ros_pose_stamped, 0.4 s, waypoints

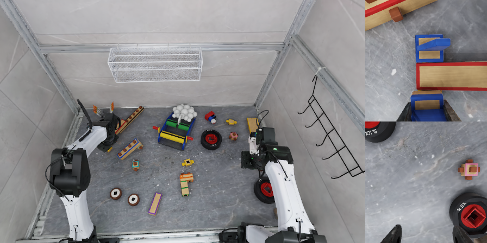R 267 -345 180, 33 -6 -94, -14 -99 1, 55. L 452 331 47, 22 36 -91, 84 -54 -2, 30. Camera -67 -30 912, 61 -4 -79, -5 -100 2
right_pose: {position: {x: 0.2670, y: -0.3453, z: 0.1797}, orientation: {x: 0.983, y: -0.070, z: 0.171, w: 0.016}}
right_gripper: {position: 0.0546}
left_pose: {position: {x: 0.4516, y: 0.3313, z: 0.0467}, orientation: {x: -0.856, y: -0.469, z: -0.187, w: 0.111}}
left_gripper: {position: 0.0305}

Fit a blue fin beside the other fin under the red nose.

right_pose: {position: {x: 0.2671, y: -0.3455, z: 0.1795}, orientation: {x: 0.983, y: -0.071, z: 0.171, w: 0.015}}
right_gripper: {position: 0.0555}
left_pose: {position: {x: 0.4545, y: 0.3294, z: 0.0458}, orientation: {x: -0.857, y: -0.467, z: -0.190, w: 0.107}}
left_gripper: {position: 0.0000}
